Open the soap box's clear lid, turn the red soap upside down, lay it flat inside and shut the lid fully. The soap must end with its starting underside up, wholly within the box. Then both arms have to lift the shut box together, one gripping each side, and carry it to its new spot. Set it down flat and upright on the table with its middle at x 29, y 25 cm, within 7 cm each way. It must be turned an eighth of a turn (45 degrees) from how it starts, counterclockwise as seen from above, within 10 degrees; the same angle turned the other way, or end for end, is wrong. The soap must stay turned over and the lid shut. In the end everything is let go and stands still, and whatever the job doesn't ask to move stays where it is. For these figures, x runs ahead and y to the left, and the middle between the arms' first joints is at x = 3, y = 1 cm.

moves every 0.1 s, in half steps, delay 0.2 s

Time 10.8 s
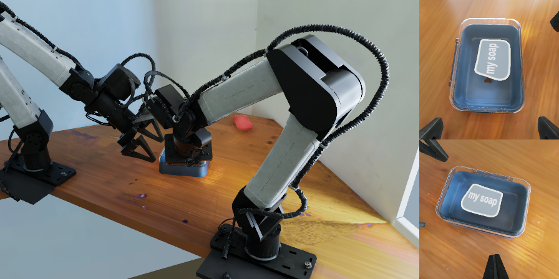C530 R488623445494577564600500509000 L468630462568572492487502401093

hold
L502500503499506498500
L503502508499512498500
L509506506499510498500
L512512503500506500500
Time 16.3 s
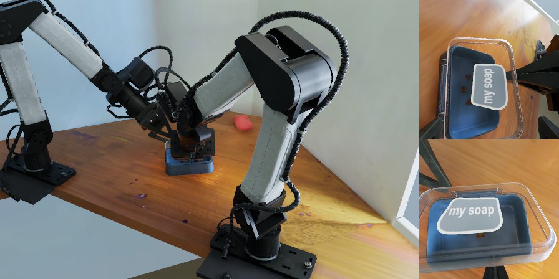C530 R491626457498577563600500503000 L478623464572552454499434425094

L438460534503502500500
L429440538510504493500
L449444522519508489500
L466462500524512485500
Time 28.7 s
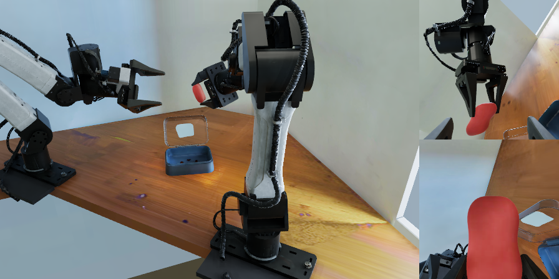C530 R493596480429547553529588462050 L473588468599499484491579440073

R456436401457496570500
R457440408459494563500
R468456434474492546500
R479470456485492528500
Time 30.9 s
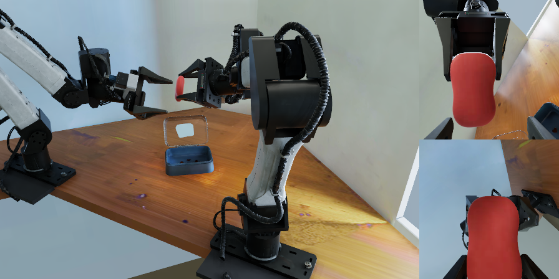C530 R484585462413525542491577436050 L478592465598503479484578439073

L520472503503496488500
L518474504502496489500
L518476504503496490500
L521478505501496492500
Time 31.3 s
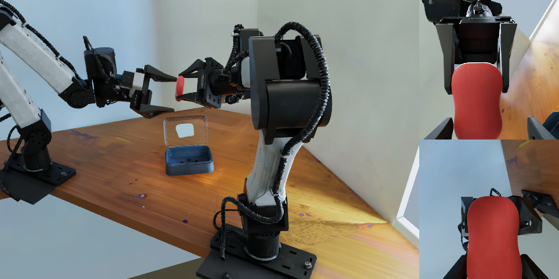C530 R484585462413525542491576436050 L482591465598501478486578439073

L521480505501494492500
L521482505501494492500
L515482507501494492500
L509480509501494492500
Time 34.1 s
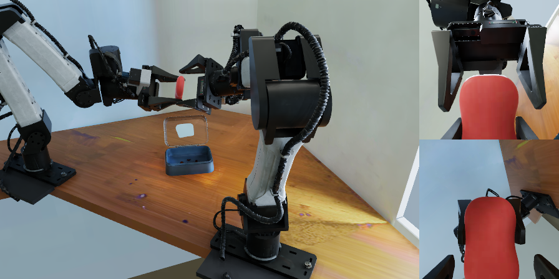C530 R484586462413525542491576436076 L486588465598497480490579440050

R524490493
R546482482
R568494478491502487518 L487506502493498507500
R574506479481500477518 L476514505484496516500
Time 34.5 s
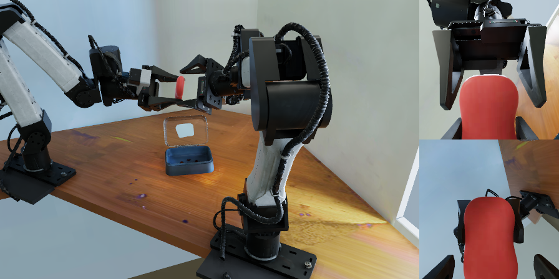C530 R488585461414526545490576436076 L486588465598497480490579440050

R564532486466498463510 L480528502470492534500
R556568489450500454500 L489546498457488550500
R556596492437504446500 L499568498446484566500
R564602494435510440500 L506574498443480572500
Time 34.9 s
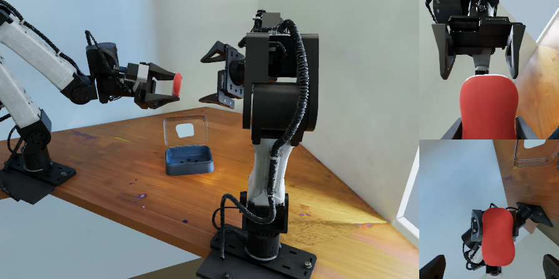C530 R499583463422542546499573431093 L484588465598503483486572432050

R570598494436512438500 L502576496443476575500
R571594496438512436500 L498578497446474576500
R574592497438514436500 L494580495450470578500
R573590495436514435500 L492582496453468578500
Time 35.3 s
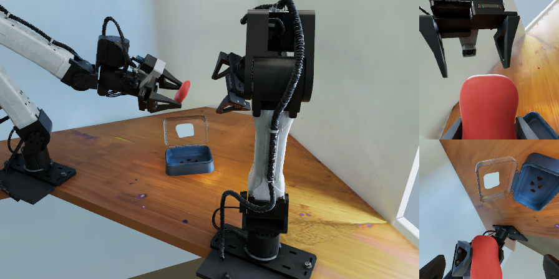C530 R509594466441573535511550414093 L487594464595529487475546415050

R570584492439514435500 L491590494456464583500
R572580491439516435500 L487594495460462585500
R564570486445516443500 L483590493467460585500
R557560484451516452500 L477586495472458584500
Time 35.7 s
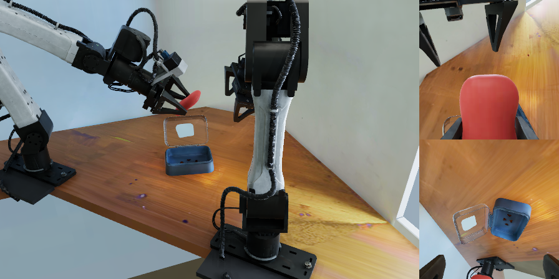C530 R518604470468593517518524405093 L490602464582556492478518404050

R540542477462512468500 L471586494479454584500
R523528474473510480500 L467584494484452585500
R513518474479508488500 L463592492489456581500
R505516477481506491500 L458596496493458576500
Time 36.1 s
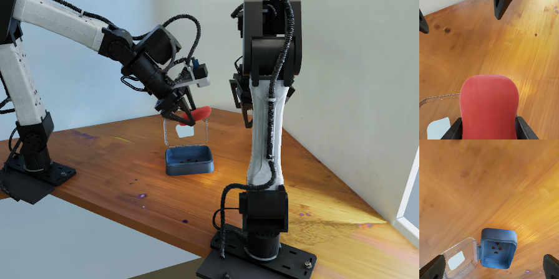C530 R524609470485599505517508402093 L493610463559581498495502400050

R502514479483506493500 L450600499497470558500
R500514480484506494500 L448596500499482543500
R500514483485504496500 L453566499500490527500
R501512487489502498500 L457546499501496522500
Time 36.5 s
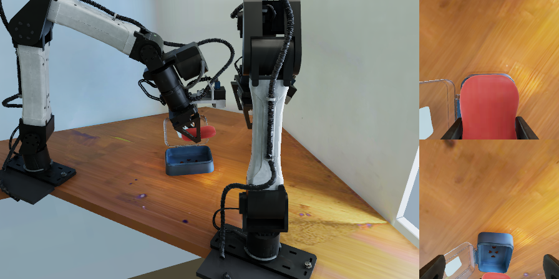C530 R525610469488599502516504401093 L493622462537593503512499401050

R503506493 L462538498500498517500
L465534496500500517500
L465534496500502517500
L466532497500502517500
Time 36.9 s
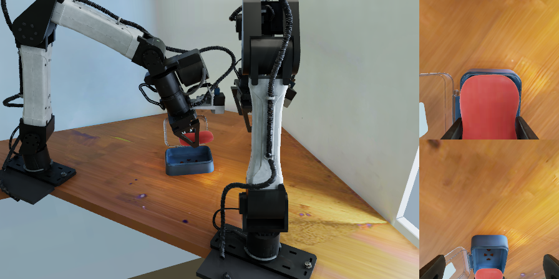C530 R525611467489599497515499401093 L492624463535594504514499401050

L468530496500502514500
L473522497501502512500
L480512497500502510500
L492504499
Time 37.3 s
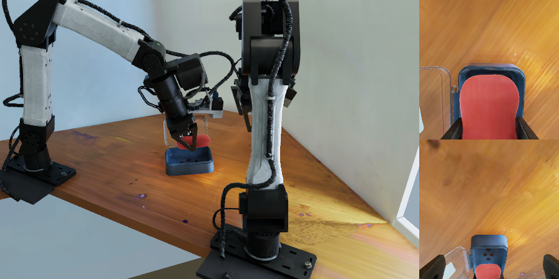C530 R525611467489599497515499401093 L489628462531595504514500401050

hold
hold
L504494499
L504492499
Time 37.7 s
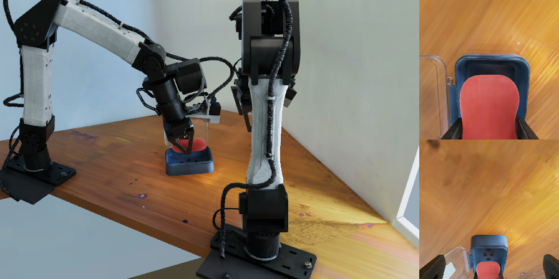C530 R525611467489599497515499401093 L487629462527596504514500401050

L506492501
L507492500
L507492500
L507492500
L506494501
L503496500
hold
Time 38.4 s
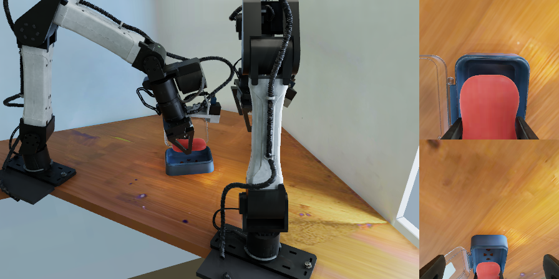C530 R525611467489599497515499401093 L487629462528596504514500401050

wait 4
L500504500500502497500
L499508498500504497500
L496514498500506497500
L496520498500506497500
L495524496499506498500
L496524498
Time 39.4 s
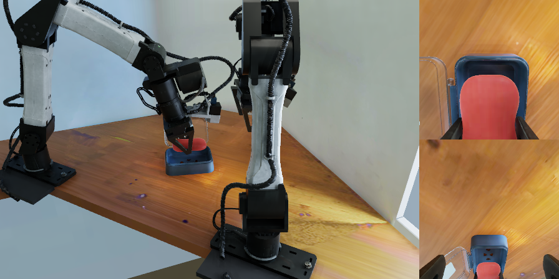C530 R525611467489599497515499401093 L487629462528596504511501401050

L499526498
L499530498
L498532497
L498534497
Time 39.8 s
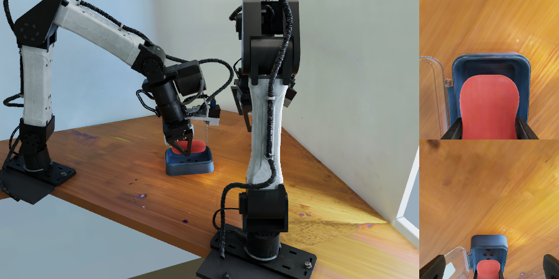C530 R525611467489599497515499401093 L486631462528596504510501400050

L499536498
L499538498
L499540498
L496540498
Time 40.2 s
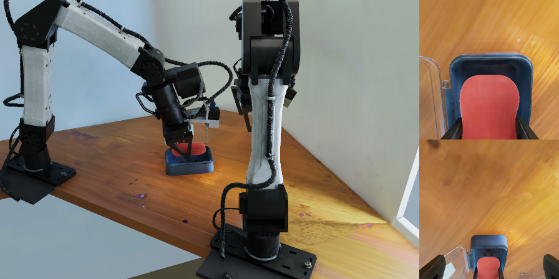C530 R525611467489599497515499401093 L487632462529596504510501400050

L496538498
L496532498
L497528500
L496524498
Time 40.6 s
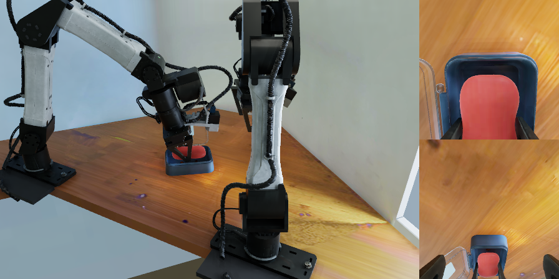C530 R525611467489599497515499401093 L486635462528596504510501400050

L496524498
L493524497
L493524497
L493520497
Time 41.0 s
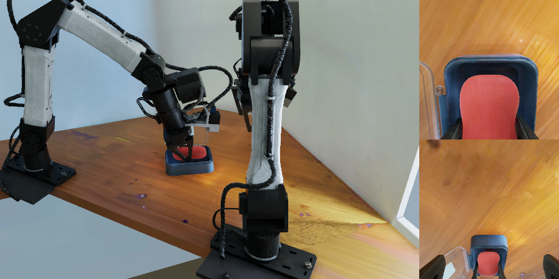C530 R525611467489599497515499401093 L487635462529596504510501400050

L499512498
L503504498
L503500498
hold
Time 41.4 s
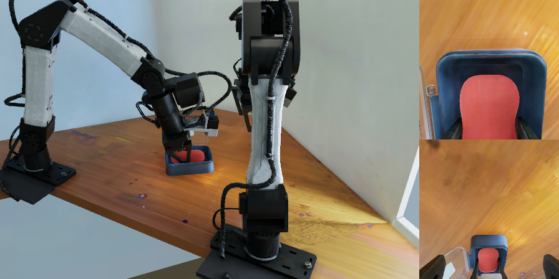C530 R525611467489599497515499401093 L486638462528596504510501400050

hold
hold
hold
L497502500500500500514
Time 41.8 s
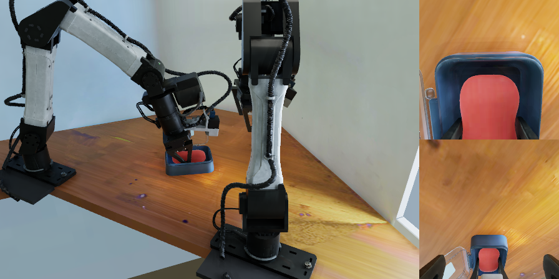C530 R525611467489599497515499401093 L486638462529596503509500400050

L497500500500500500507
hold
hold
hold
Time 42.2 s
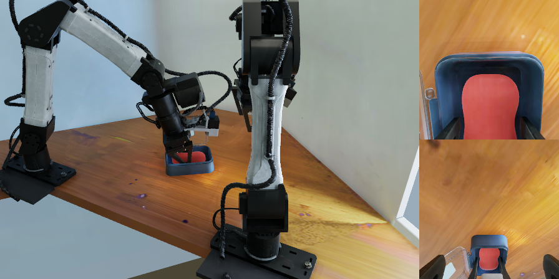C530 R525611467489599497515499401093 L486638462529596503509500400057

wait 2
L497474500
L494452499
L490426503
L487398506498500497500
L487376526492500489500
L480368544484498484500
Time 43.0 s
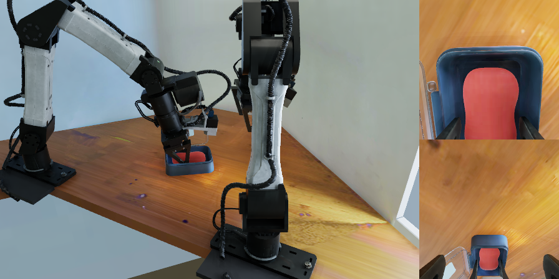C530 R525611468489599497515499401093 L485634462528596503509500400057

L468376572476496480500
L462386581469498478500
L462428571469502478500
L470460551472506478500
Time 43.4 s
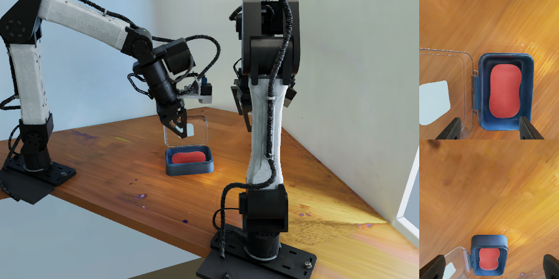C530 R525611468489599497515499401093 L483617473539592496514490402057

L476484529476510480500
L482496516477510482500
L493488510484510482500
L503484510490508480500
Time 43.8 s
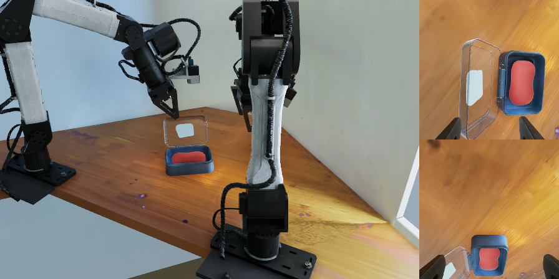C530 R525611468489599497515499401093 L477616482544588484515475404057

L506488508494506482500
L503492510494504485500
L504492512495504486500
L504492512495502486500
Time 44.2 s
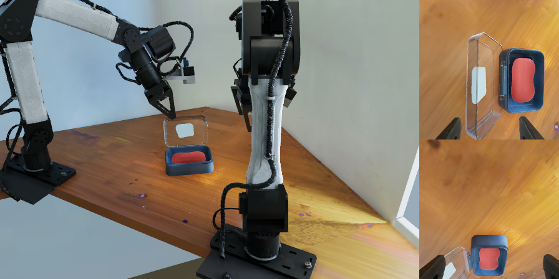C530 R525611468489599497515499401093 L476617484549585479512470405057

L503498510495502486500
L501500512495502489500
L503496510496502491500
L507492507497502492500
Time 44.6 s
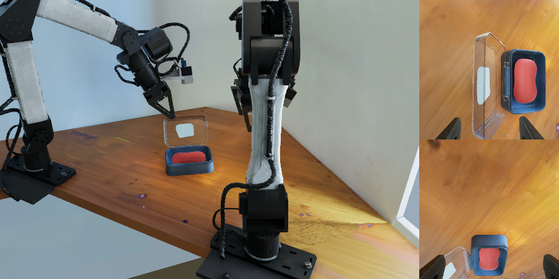C530 R525611468489599497515499401093 L476618486552583478511468406057

L506494501498502494500
L506494501498502494500
L504494499
L503494500
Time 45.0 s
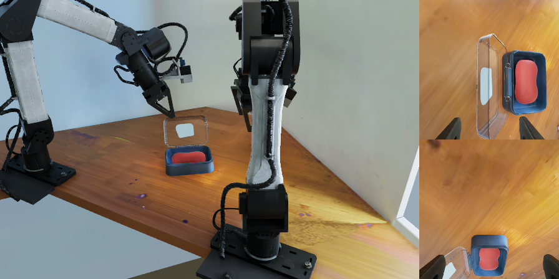C530 R525611468489599497515499401093 L476617486553582477510467406057

L503496500
hold
hold
hold
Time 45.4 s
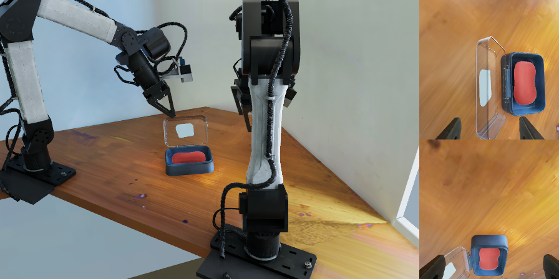C530 R525611468489599497515499401093 L477617486555580476509466406057

hold
hold
L513520498500502500495
L527540496500504500495
L536556489
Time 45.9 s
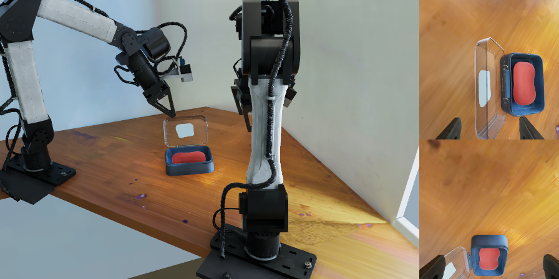C530 R525611468489599497515499401093 L477617487555580476509466406055

L541562485
L537528469507502500500
L533496460514500500500
L523470457527496500500
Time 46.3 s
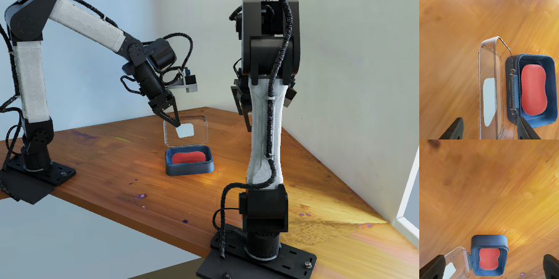C530 R525611468489599497515499401093 L481626485554580474506465406053

L514452461538492502500
L508446460543490501495
L507450461544490503495
L498472460543486506494
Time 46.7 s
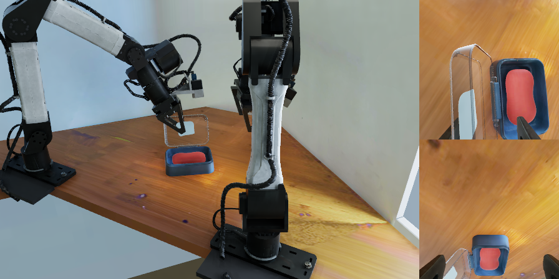C530 R525611468489599497515499401093 L484621475553583482502478403050

L494486460545484507500
L489498461543484506500
L489508464542484504500
L485514476536482502520
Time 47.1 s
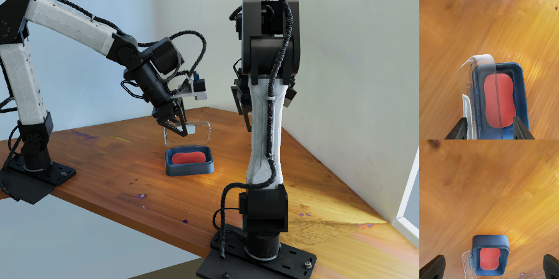C530 R525611468489599497515499401093 L486620464551586496500495400045

L488512484529482496520
R482518498500504500500 L477506506516482491540
R462536498 L467498519507484485530
R444556493500508500500 L460488523502486472515
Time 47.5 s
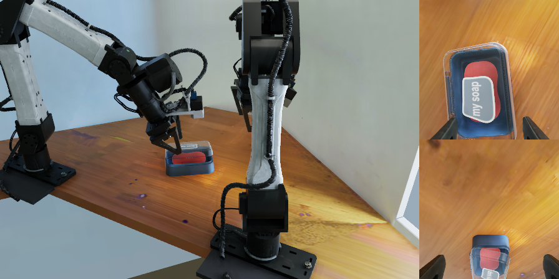C530 R525611468489599498515500401093 L481626457547588506500507400079

R434564493500510500500 L466478522500488458500
R450550499502512499500 L484476519500490458500
R458544503503514500500 L496476515499492457500
R465542503503514500500 L503476510497494455500
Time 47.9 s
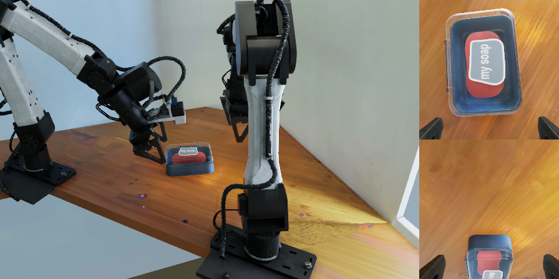C530 R516619466489599497515498401093 L470629459554584507504506400094

R466546497500512500500 L499478508497494458500
R470540496497510500500 L506474505498494462500
R478536496498508501500 L518474504500494468500
R484532494497508500500 L522480507500494476500
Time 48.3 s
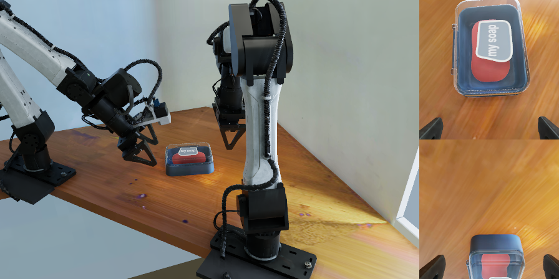C530 R511624467489599499512500401093 L466631460565576506505504400094

R489530491497506500500 L519486506499494481500
R489528491497506500500 L517488507500494483500
R487528489 L515494507500494486500
R487530489497504500500 L512500506499494488500
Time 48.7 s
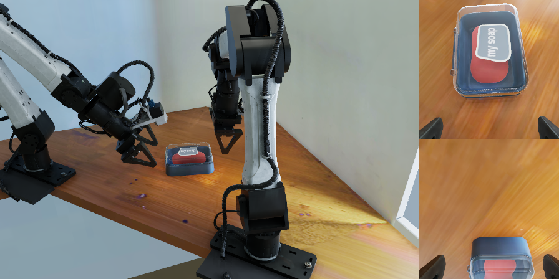C530 R510627468489599500511501401093 L467632459570572506505503400094

R487528489 L512500506500494490500
R492524489494504499500 L512494506500494490500
R495518489494504499500 L513488508500494490500
R496514488494504499500 L513486508500494493500
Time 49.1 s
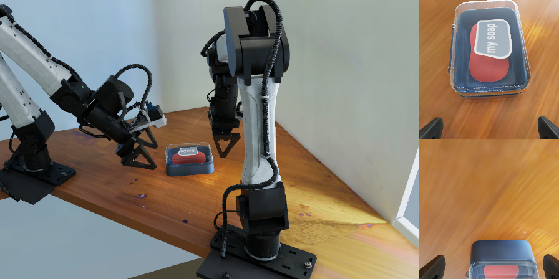C530 R509630468489599500510501401093 L467634459571571505505503400094

R496510488 L512488506500494493500
R496510488 L512488506500494493500
R496510488 L512488506500494493500
R496510488 L509490506501494494500
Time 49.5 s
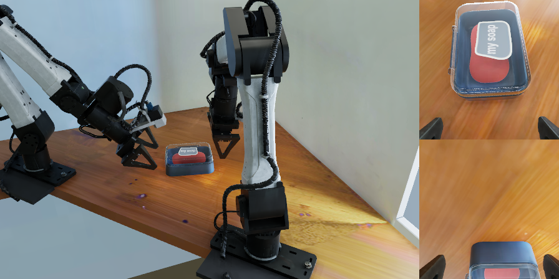C530 R509630468489599500510501401093 L467633460571570505505503400094

R497508490 L506492505500494497500
R499504496 L503496505
L503496505
L503496505
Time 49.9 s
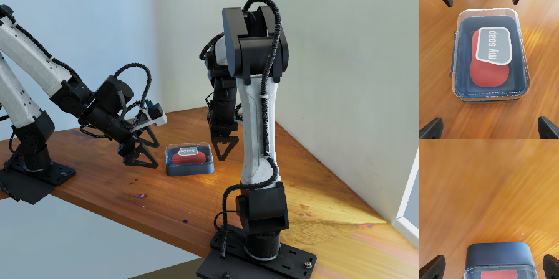C530 R508631466489599498509499400093 L468633460573569505506501400094

L503496505
L504496502
L504496502
L503494500
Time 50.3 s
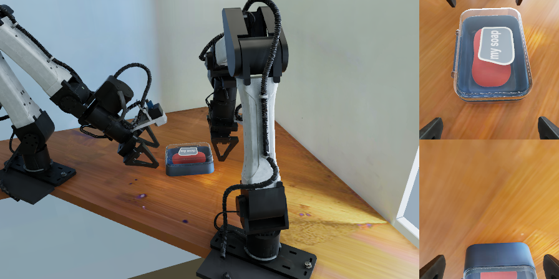C530 R508631466489599498509499400093 L468633460572569507508502400094

L504494499
L504494499
L504494499
L504494499
L503496498
hold
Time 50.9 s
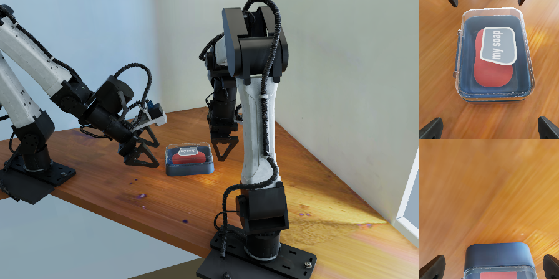C530 R508631466489599498509499400093 L468633460573568507508502400094

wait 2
R497502495503496500500 L502502496
R494504492503492500500 L506504491500498497500
R486510490502492499500 L513510491
R479510491503492500500 L520514493
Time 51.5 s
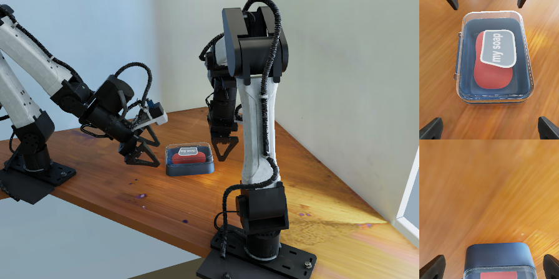C530 R508632466489599497509498400093 L468633460573568508509502400094

R474510494503494500500 L526514499
R474514494 L532510500
R482510498 L527500500500500493500
R483514497 L527498500500500493500
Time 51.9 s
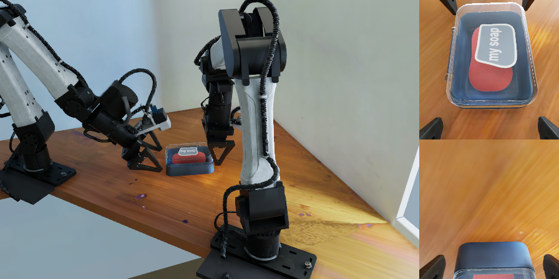C530 R504634464489599497513499401093 L471636460571570508509503400094

R486516498 L526498501
R485518496 L526502501
R488512497 L517502500
R488512497 L514502500
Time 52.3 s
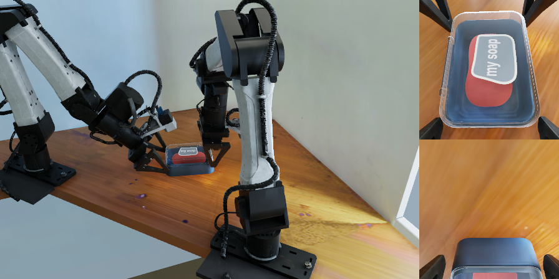C530 R502635464489599498514499401093 L475637460573568508509502400094

R488512497 L516502501
R487514495 L518504502
R487516495 L518504502
R492512496 L513504501
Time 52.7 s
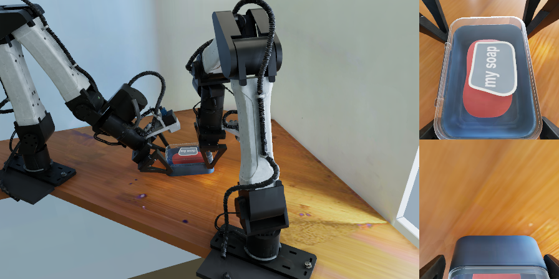C530 R500636464489599498513499401093 L477637460573568508509502400094

R495508496 L506502501
R499506496
R499506496
R501506494500502500494 L501502502500500500494
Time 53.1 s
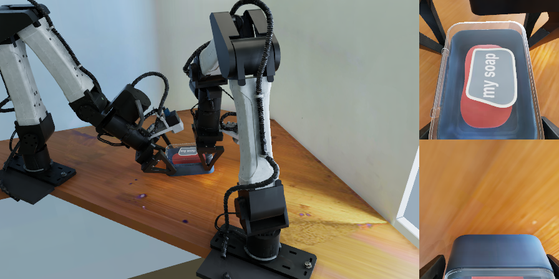C530 R499637464489599498513500401093 L478637460573568508509502400094

R499504496500500500494 L501502502500500500494
R500504497500500500487 L501502502500500500487
R500502500502500499487 L500502500500500500487
R498502501503500500487 L500502497500502500487
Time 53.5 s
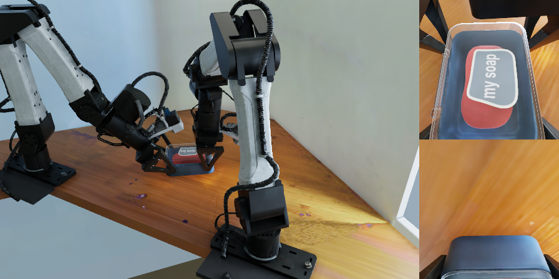C530 R499637464489599497513498401087 L478637460573567509510503401084

R498504501503500500487 L500502497498502501494
R500504500503500500494 L499502496498502501494
R500504500503500500494 L500502497498502501494
R498504501503500500494 L499502498498500501504
